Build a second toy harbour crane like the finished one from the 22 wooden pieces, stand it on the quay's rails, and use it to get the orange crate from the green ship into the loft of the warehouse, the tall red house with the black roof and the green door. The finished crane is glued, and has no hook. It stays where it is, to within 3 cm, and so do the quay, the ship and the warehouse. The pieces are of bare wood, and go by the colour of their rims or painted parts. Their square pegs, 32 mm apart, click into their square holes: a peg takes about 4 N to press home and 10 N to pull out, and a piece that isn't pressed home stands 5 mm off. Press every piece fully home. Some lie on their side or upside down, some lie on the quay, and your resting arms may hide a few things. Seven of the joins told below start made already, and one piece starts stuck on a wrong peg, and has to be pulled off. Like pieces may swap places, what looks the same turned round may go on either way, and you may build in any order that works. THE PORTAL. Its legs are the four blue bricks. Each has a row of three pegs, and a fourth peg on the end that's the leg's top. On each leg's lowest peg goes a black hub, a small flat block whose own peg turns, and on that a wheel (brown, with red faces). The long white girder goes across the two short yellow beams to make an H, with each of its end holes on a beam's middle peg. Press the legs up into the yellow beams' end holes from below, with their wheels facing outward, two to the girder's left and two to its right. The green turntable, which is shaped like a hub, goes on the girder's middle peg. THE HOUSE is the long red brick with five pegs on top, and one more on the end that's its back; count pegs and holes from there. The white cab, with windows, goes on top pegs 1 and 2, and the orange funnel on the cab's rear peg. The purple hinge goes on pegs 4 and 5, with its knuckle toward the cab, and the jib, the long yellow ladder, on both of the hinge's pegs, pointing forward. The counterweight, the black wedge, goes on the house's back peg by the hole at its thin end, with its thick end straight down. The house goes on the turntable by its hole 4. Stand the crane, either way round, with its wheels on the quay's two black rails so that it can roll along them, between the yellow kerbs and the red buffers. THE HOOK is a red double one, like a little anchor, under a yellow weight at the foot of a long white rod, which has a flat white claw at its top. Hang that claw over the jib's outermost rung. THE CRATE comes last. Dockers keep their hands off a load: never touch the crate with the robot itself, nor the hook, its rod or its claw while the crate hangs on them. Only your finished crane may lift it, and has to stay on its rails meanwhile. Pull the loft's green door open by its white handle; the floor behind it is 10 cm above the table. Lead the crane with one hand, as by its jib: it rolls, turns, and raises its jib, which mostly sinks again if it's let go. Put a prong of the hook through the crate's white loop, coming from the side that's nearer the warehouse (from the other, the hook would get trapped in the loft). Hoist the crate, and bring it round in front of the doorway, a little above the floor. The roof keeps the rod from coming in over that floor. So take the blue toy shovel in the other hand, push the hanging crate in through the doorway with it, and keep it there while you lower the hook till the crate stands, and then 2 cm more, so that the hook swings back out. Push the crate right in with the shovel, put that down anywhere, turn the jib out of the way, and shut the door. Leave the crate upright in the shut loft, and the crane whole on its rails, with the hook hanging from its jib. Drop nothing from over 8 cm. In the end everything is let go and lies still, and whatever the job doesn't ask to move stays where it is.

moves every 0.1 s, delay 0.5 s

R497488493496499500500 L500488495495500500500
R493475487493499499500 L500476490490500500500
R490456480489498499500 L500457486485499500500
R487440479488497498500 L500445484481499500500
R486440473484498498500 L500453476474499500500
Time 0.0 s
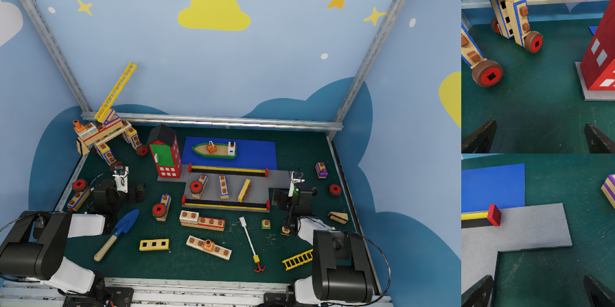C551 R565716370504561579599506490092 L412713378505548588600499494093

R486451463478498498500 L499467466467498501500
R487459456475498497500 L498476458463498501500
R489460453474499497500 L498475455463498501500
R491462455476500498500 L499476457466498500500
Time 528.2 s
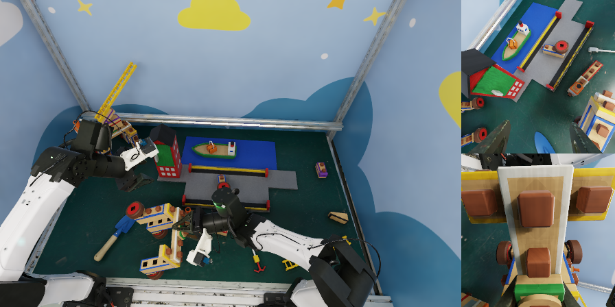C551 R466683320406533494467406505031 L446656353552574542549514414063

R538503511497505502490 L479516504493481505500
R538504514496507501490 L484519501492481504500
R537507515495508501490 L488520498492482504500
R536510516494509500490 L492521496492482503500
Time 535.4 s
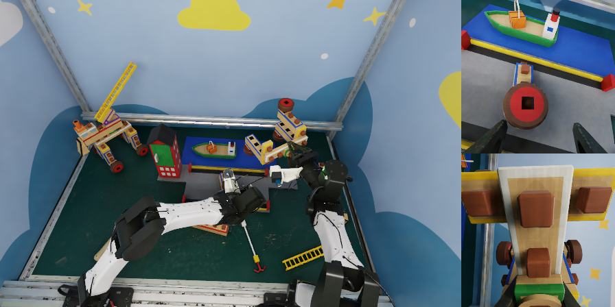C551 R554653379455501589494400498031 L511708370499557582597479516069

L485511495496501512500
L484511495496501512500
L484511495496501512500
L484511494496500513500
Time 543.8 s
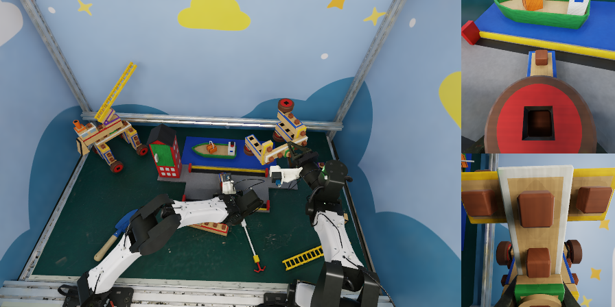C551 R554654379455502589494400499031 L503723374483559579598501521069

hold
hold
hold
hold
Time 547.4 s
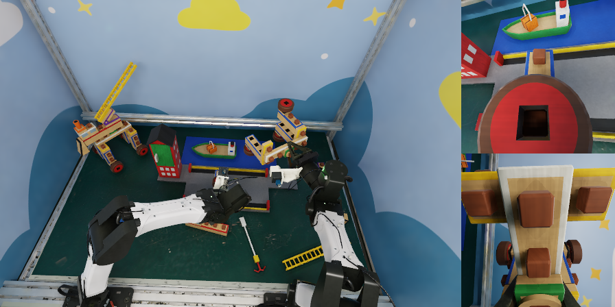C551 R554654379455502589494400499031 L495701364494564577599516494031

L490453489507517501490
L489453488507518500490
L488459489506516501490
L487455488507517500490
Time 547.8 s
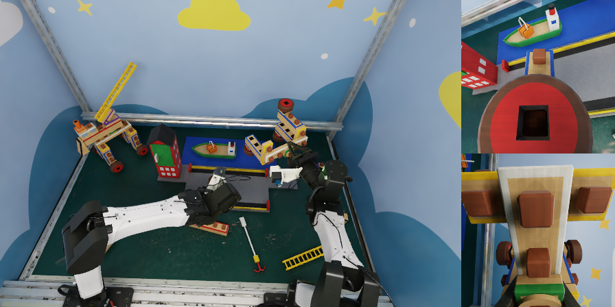C551 R554654379455502589494400499031 L491693358503565576595522477031

L484455489507518500490
L482462490506516501490
R491501495502497500490 L480459489507517501490
R483503490504493499490 L480459487507518502490
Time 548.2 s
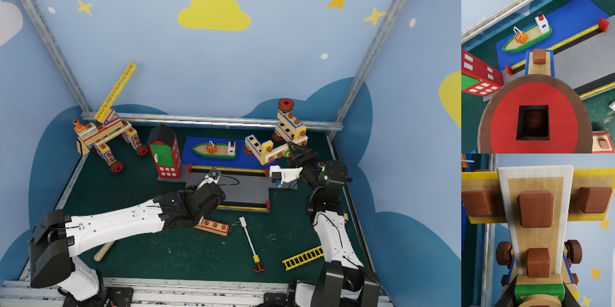C551 R554654379455502589494400499031 L486684352515565574588525460031

R482503489504492499490 L483466489507516502490
R472500484507489498490 L482466488507516503490
R465495479511486498490 L482468488507518504490
R465494478512486498490 L484471489506516504490
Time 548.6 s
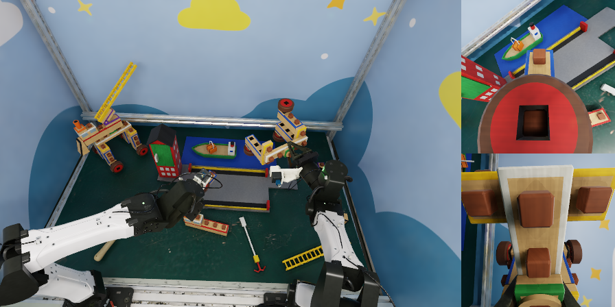C551 R554654379455502589494400499031 L480675347528564572579526445031

R463492474513484498490 L482470489507517504490
R463488473515484497490 L483469487508518504490
R465487474515485498490 L485469489508516504490
R463488472515485498490 L485466489508517504490
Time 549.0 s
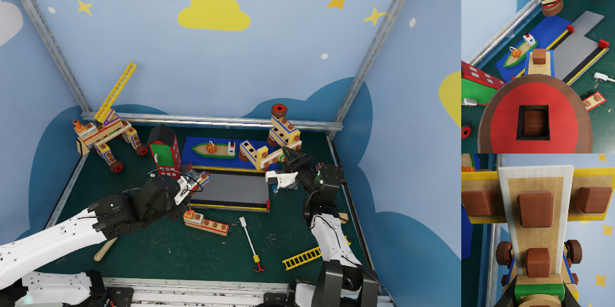C551 R548658377450502587494400499031 L473667342538563567568530433031

R463489471515485498490 L486464489509517504490
R466491473514486498490 L486463491509516503490
R466492473514486498490 L486464489509517503490
R465494473514486498490 L486465489509518504490
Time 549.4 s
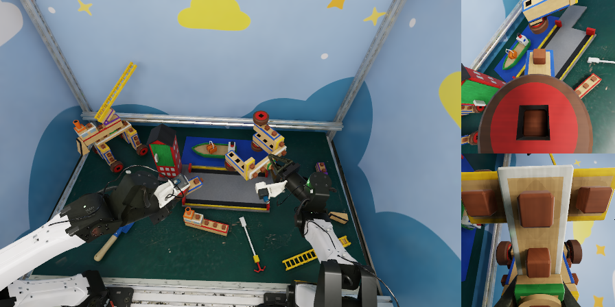C551 R537661371437498578494400492031 L466663337545566561554535423031

R466497474513487498490 L487468490508517504490
R465500474512487499490 L487470488508518504490
R466502475511488499490 L487472487507519504490
R467501476511489499490 L487473487507519504490
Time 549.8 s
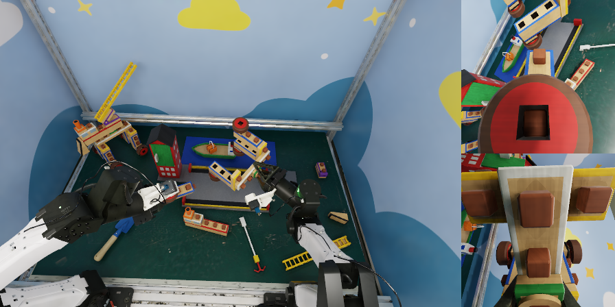C551 R524661364425492566495402482031 L459659333549568555539539417031

R468500476510490500490 L488474487507519504490
R471499478510491500490 L490477487506519503490
R475500481509493501490 L492481488505517503490
R481500486507496501490 L495484491504516502490
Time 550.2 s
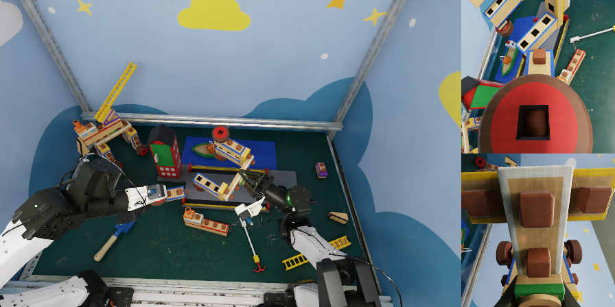C551 R512661356416487552498404472031 L453655330552571548523542412031

R489500493506499501490 L499485494505513501490
R492499496505500501490 L499485496505511500490
R493499498504501501490 L500485496505509499490
R492500497503501501490 L499485498505508498490
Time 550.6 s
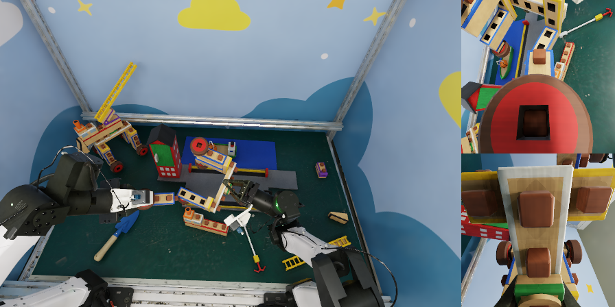C551 R500661348409484538502406465031 L447651326554573541508544410031

R492500497503501501490 L500485499505507498490
R493500499503502501490 L500485500505507498490
R494501500503502501490 L500485500505507498490
R494501500503502501490 L500485500504506498490
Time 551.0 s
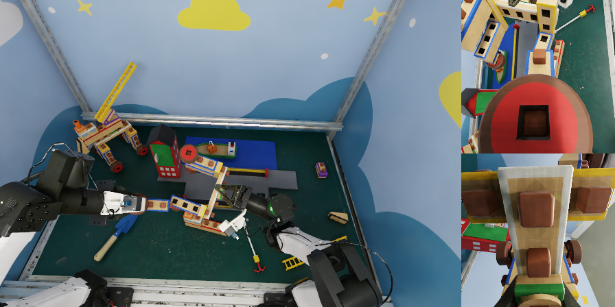C551 R496661344407482532505408461031 L445651323556575535498543410031

R496501501502502501490 L501486500504506497490
R498500502502503500490 L503486501505505497490
R500500504502504500490 L503487502505504497490
R500500504502504500490 L504487503505503497490
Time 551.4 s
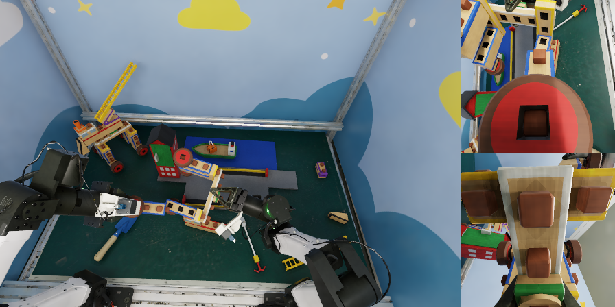C551 R492661341406481528507409460031 L443650321557576532492543410031

R500500504501504500490 L504487504505502497490
R500500504501503501490 L504487505505501497490
R501500504501503501490 L504487505505501497490
R501500505501503501490 L504487505505501497490
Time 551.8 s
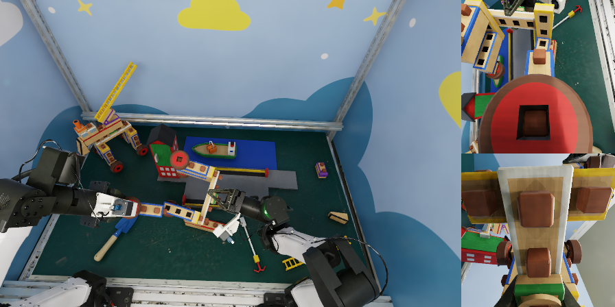C551 R491662340405480526508409459031 L442650321558576529489543410031

R501500505500503500490 L504487505505501497490
R501500505500503500490 L504487505505501497490
R501500505500503500490 L504487505505501497490
R501500504500503500490 L504487505504501497490
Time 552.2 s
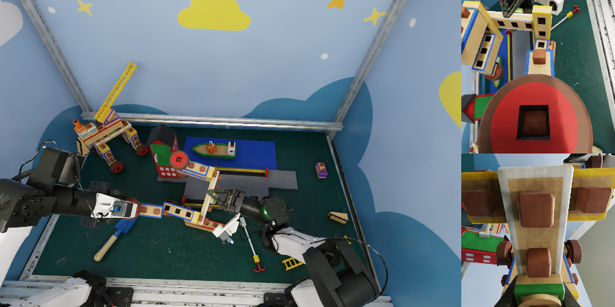C551 R490662340406480526507410458031 L442650320558576529488543410031

R501500504500503500490 L504487505504501497490
R501500505500503500490 L503488505504501497490
R501500505500503500490 L503491504504501498490
R501500505500503500490 L503491504503501498490
R501500505500503500490 L502491504503501498490
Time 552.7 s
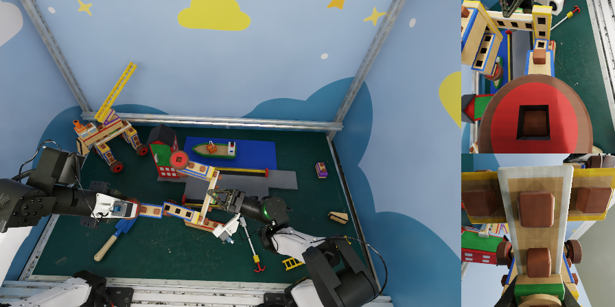C551 R490661340406480526508410457031 L442650320558576529488543411031

R501500505500503500490 L502491504504501498490
R501500504500503500490 L502491504503501498490
R501500504 L502492503503500498490
R500501503 L502492504503500498490
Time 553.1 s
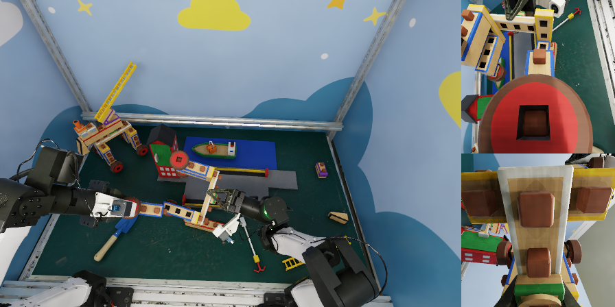C551 R490661340406480526508410457031 L442649321559575529488544411031

R500501502 L502492503503500498490
L503492504503500498490
L503492504503501498490
L502492504503500498490
L502492504503500498490
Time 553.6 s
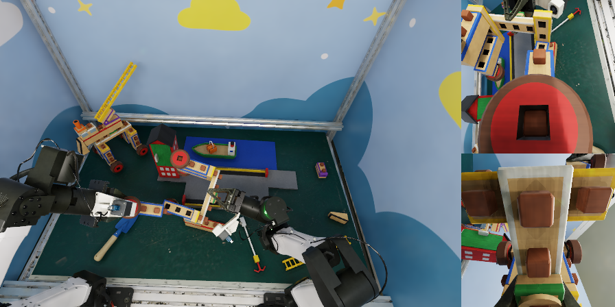C551 R491661341406479527507410457031 L442649321559575529488544411031

R501500500 L502492504503500498490
L503492504503501498490
L502492504503501498490
R501498499 L502492504503500498490
R501497498 L502492503503500498490
R501497498 L502492503503500498490
R501497498 L502492504503500498490
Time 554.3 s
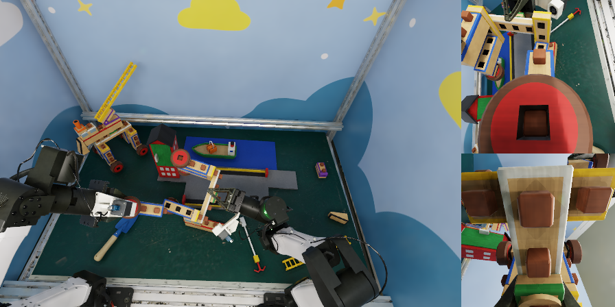C551 R491662341406480528506410457031 L442649321559575529488544411031

R501498499 L502492504503500498490
R500498499 L502492504503500498490
R500498499 L503492504503501498490
R500498499 L502492504503500499490
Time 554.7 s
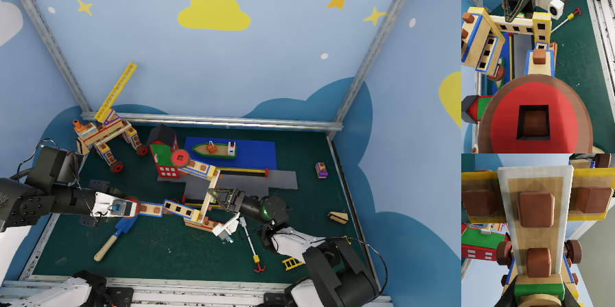C551 R491662341406480529506409458031 L443649321559575529488544411031

R500498499 L502492504503500498490
R500498499 L502492504503500498490
R501498499 L502492504503500498490
R501498499 L502492504503500498490
R500498499 L502492504503500498490
R500498498 L502492504503501498490
R500498499 L510499505503500498490
R500498499 L517508506
L521516508501499498490
L518518511500496499490
L514511513502494499490
L509505512503494499490
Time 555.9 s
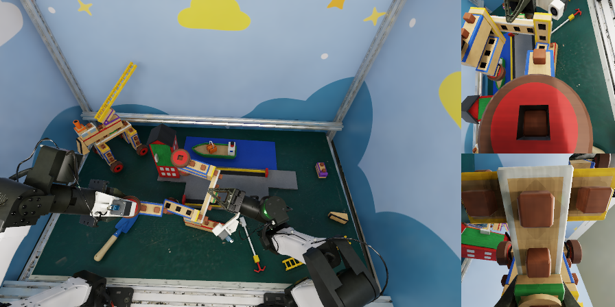C551 R491662341406480529506410458031 L443648321559575530488545411031

L508503511503494499490
L507503510503494499490
L508504508502495499490
L507504508502495499490
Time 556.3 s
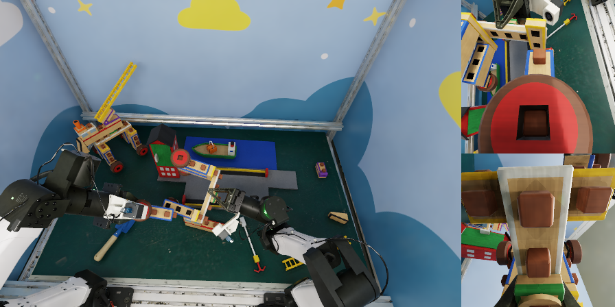C551 R491662341406480529506410458031 L449654321561575525485542410031

L507504508502496499490
L507504508502496499490
L506503507502496499490
L504501507502496499490
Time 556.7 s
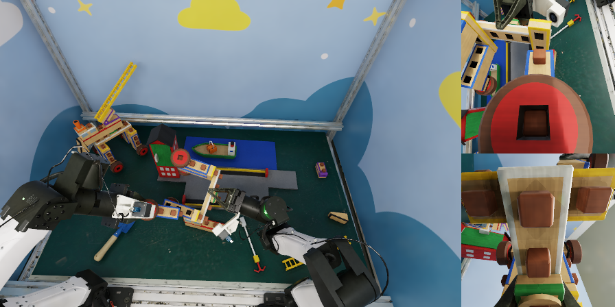C551 R491661341406480529506410457031 L452656322561575526488542410031

L502500507503496500490
L501500506503497500490
L501500506503497500490
L500500505503497500490
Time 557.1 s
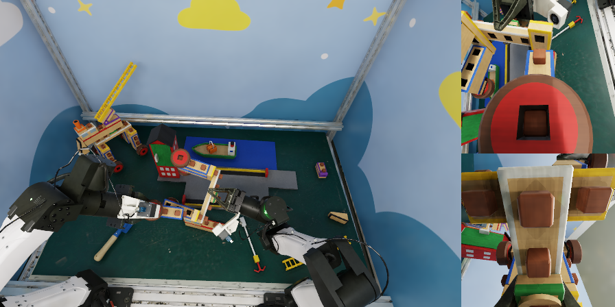C551 R491661341406480529506410457031 L454657323562574526489541409031

L500500505503498500490
L500500505503498500490
L500500505503498500490
L500500504503498500490
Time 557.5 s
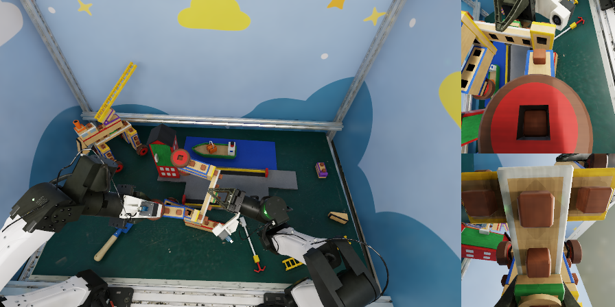C551 R491661341406480529506410457031 L455657323562574527490541409031

L500500504502498500490
L500499504502498500490
L500499504503498500490
L500499504503498500490
L500499504503498500490
L500499504503498500490
L502498502503498500490
L503496500503499500490
L504496498
L504497500
L504498502
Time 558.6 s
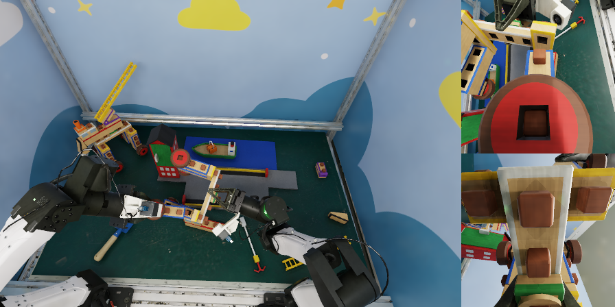C551 R491661341406480529506410457031 L455658323562574527491541409031

L503498504502498499490
L503498504502498499490
L502499504
L501499503
